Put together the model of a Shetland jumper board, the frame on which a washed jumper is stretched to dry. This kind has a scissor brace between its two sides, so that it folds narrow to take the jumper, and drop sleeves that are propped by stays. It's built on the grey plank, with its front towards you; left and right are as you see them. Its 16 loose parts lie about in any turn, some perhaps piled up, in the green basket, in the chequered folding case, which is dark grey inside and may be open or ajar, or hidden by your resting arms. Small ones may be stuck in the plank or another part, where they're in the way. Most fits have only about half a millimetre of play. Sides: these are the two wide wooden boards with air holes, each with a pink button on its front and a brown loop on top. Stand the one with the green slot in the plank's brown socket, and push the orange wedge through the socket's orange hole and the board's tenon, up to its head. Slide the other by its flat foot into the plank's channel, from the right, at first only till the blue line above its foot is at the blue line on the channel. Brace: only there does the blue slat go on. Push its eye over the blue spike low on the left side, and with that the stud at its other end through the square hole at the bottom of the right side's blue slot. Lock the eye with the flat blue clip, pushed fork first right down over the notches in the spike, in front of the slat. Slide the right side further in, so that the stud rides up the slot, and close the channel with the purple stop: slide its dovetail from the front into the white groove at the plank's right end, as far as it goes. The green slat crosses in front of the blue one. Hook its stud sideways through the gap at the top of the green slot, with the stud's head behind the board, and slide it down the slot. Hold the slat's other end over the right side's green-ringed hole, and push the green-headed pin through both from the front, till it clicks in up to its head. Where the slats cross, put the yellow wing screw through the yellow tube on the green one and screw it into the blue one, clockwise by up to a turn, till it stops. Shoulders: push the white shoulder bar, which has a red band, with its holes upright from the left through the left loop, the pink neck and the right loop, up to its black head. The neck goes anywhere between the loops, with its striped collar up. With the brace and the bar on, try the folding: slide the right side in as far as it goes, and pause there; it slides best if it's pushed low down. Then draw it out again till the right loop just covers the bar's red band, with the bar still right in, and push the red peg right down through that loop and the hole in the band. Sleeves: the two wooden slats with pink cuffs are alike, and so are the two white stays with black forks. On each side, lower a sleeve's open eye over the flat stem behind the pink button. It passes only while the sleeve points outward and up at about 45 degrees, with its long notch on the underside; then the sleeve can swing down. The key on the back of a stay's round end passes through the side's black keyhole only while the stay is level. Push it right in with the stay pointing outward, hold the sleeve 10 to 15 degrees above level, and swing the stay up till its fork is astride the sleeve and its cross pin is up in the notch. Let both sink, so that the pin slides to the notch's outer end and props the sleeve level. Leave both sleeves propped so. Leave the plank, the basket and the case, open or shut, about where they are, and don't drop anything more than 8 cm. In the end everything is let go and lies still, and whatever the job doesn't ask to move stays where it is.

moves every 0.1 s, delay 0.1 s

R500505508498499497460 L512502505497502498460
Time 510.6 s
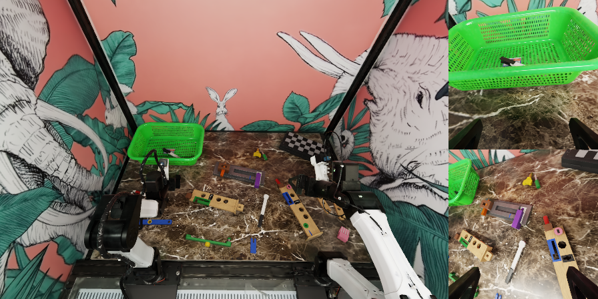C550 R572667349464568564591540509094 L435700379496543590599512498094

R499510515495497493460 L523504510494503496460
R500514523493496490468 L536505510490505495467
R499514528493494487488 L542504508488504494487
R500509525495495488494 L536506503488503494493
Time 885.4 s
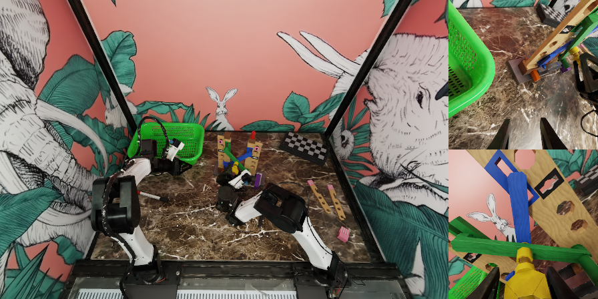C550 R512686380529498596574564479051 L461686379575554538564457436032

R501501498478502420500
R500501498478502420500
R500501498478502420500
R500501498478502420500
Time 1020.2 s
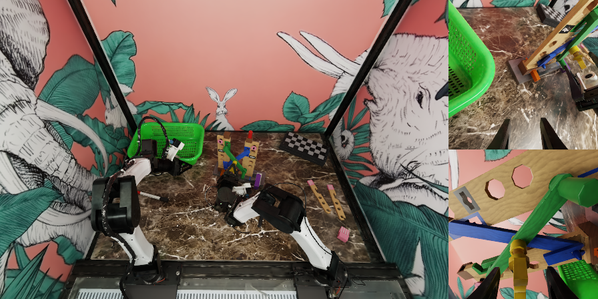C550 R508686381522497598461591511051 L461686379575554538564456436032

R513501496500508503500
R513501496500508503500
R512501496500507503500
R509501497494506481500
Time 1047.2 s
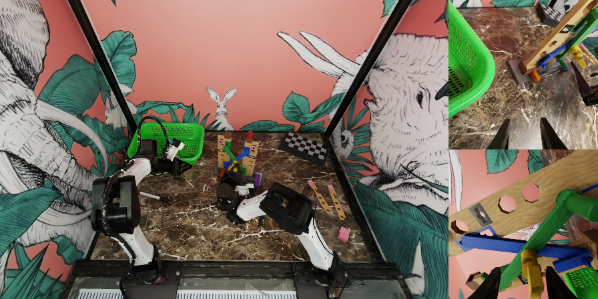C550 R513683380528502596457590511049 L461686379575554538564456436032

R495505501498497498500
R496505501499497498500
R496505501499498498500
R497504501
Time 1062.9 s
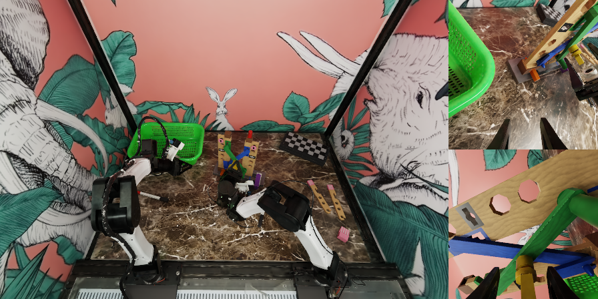C550 R511684383526501597459591510051 L461686379575554538564456436032

R502501498494502478500
R503501500488502457500
R502501500482501439500
R501501500480501430500
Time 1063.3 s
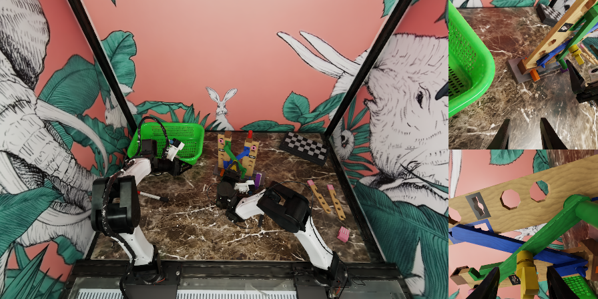C550 R512684383528501596487599503051 L461686379575554538564456436032

R500501499478501425500
R500500499477501422500
R500500499477501421500
R499498499477500421500
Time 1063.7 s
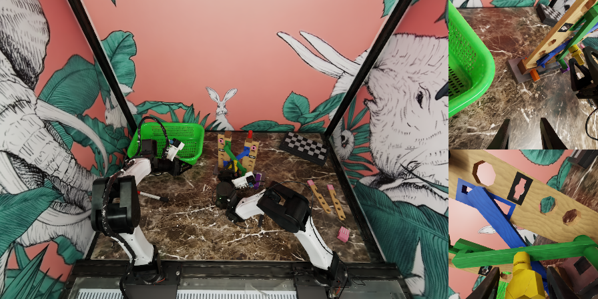C550 R512686382529501596555582482051 L461686379575554538564456436032

R499497499477500421500
R499497499477499421500
R499495499477499421500
R498494499478499422500
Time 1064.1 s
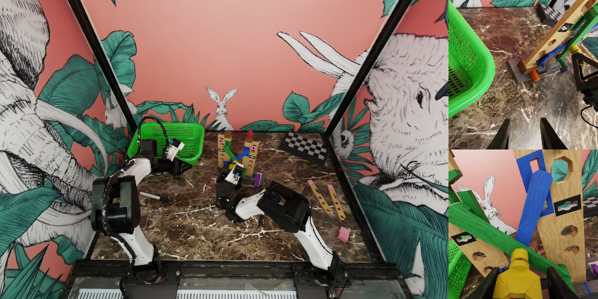C550 R512686382529501596592525471051 L461686379575554538564456436032

R498493499478499422500
R498492499478499423500
R499491499478499423494
R499490499479499424494
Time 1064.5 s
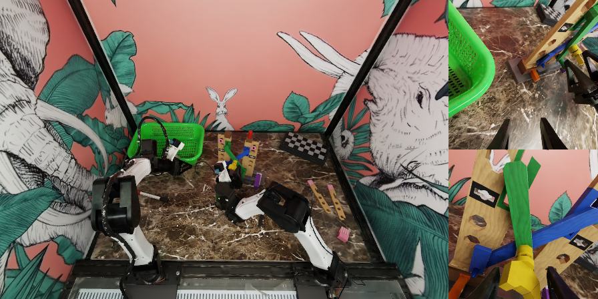C550 R512687382528501596582447476050 L461686379575554538564456436032

R499489500485499447488
R499487500492500469488
R499487500497500486489
R498487500500499495495
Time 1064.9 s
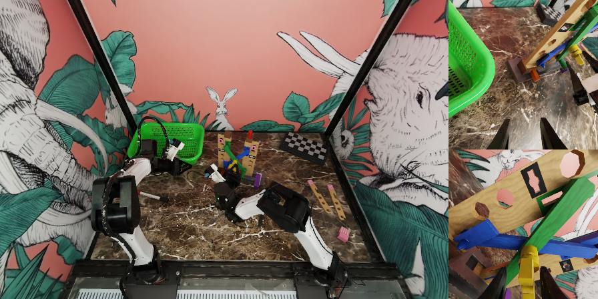C550 R513688382529501596542410488034 L461686379575554538564456436032

R498488500
R497489500
R497489500501498503500
R498490500502498504500
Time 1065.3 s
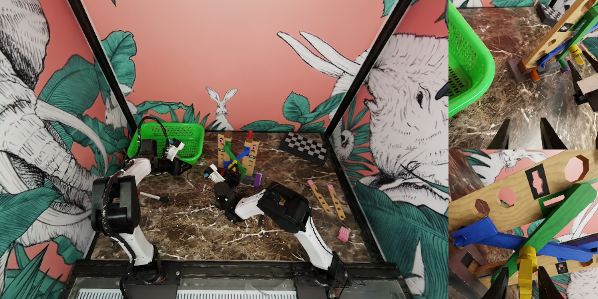C550 R512687382529501596537408490031 L461686379575554538564456436032

R499492500501499504500
R500496500501500503500
R501501499
R501502499
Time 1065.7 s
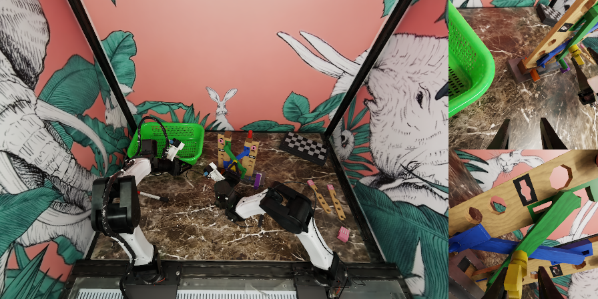C550 R512684382528500596540409489031 L461686379575554538564456436032

R501502500
R501503500
R501502500
R501502500
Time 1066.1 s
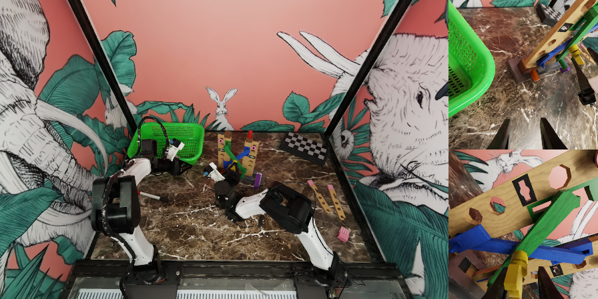C550 R512684382528500596541409489031 L461686379575554538564456436032

R501502500
R500502500
R500502500
R500502500
R500503499
R500503499501500499500
R500503498
R500504498502500500500
R500506498
R500508498
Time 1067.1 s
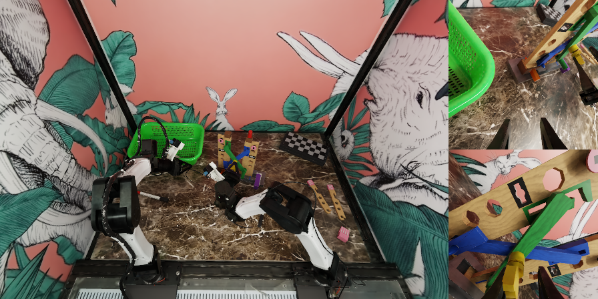C550 R512682382527499596542410487031 L461686379575554538564456436032

R501510499
R501512499499501497500
R501511499499501497500
R501507499
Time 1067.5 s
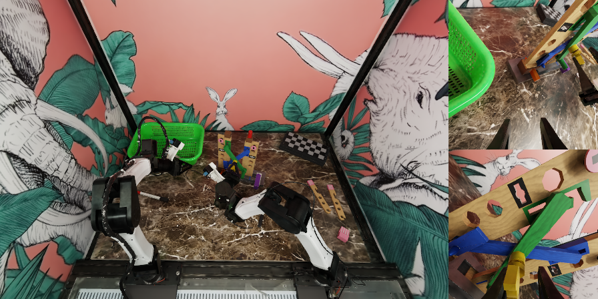C550 R511684381528499596541410487031 L461686379575554538564456436032

R501503499
hold
hold
hold
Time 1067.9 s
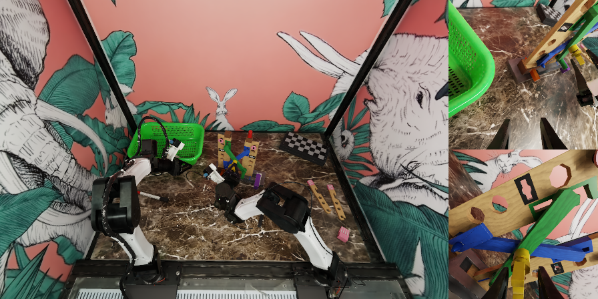C550 R512685381528498596540410487031 L461686379575554538564456436032

hold
hold
R500500500
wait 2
R499500500500500500494
R499500500500500500494
R500500500500500500488
R500500500500500500488
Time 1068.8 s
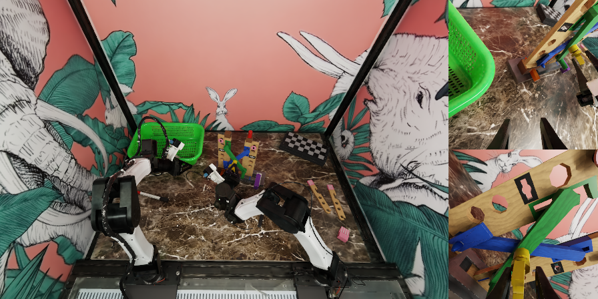C550 R512685381528498596540409487024 L461686379575554538564456436032

R500500500500500500488
R500500500500500500491
R500500500500500500493
R500500500500500500494
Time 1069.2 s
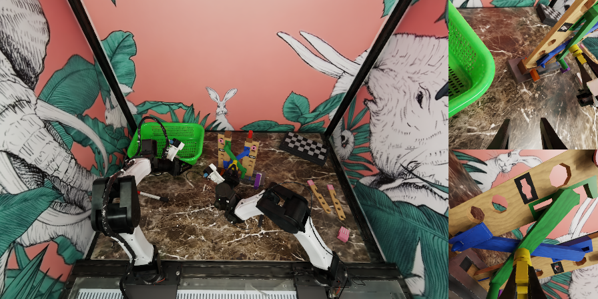C550 R512685381528498596540410487010 L461686379575554538564456436032

R500500500500500500495
R500500500500500500495
R501500502506500521504
R502499503512500543500
R502499504517500560500
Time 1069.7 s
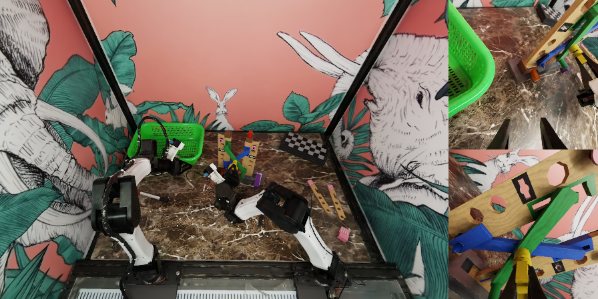C550 R512685381528498596548413484010 L461686379575554538564456436032

R502499504519500569500
R502499504520500573500
R502500504521500575500
R502499504521500576500
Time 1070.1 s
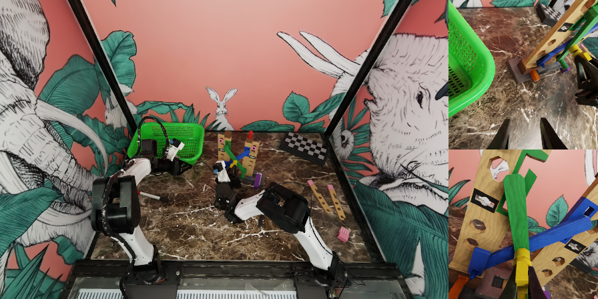C550 R512685381530499596589463472010 L461686379575554538564456436032

R502500505521500576500
R502500505521500576500
R502500505521500576500
R502500505521499576500
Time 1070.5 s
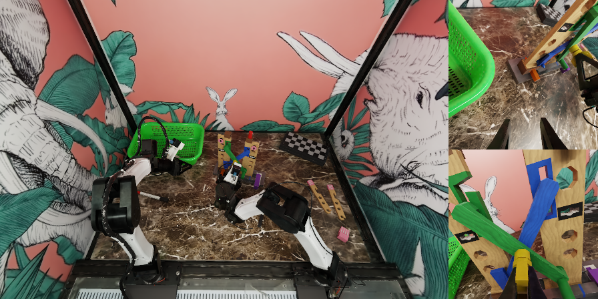C550 R512685381530500595588538472010 L461686379575554538564456436032

R501500505521499575500
R501500504521499575500
R501500504521499575500
R501500505521499576500
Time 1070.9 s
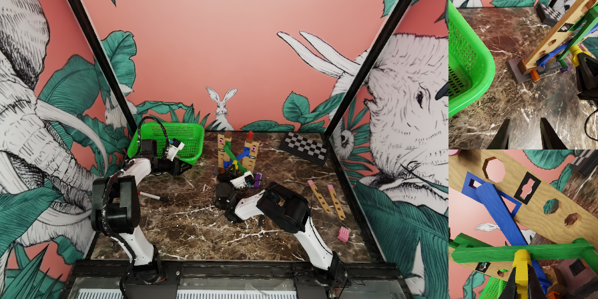C550 R512685382530501595538591487010 L461686379575554538564456436032

R502500505521499576500
R501500505515499555500
R501500504509500534500
R501500504505500520500
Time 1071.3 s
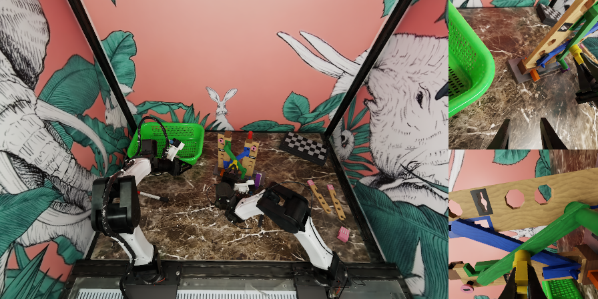C550 R512685382529502596481598504010 L461686379575554538564456436032

R501499504504500515500
R501499504503500513500
R501499504503500513500
R501499504503500512500
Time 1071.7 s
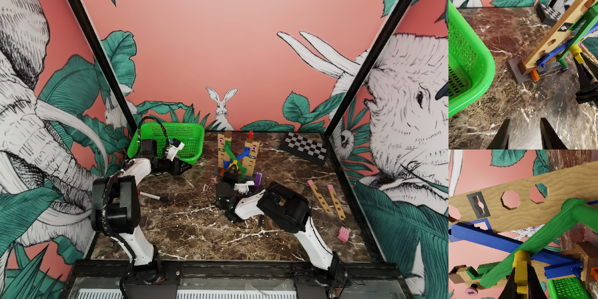C550 R512685382529502596476597505010 L461686379575554538564456436032

R501499504503500512500
R500499503503500512500
R500499503503500512500
R500499504503500512500
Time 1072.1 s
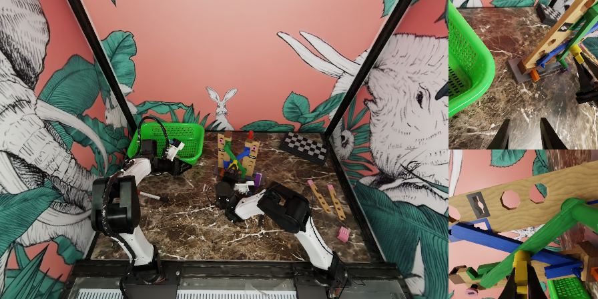C550 R512685382529502596475597505010 L461686379575554538564456436032

R501499504503500512500
R501499503503500512500
R500500502502500506500
R500500501500500500500
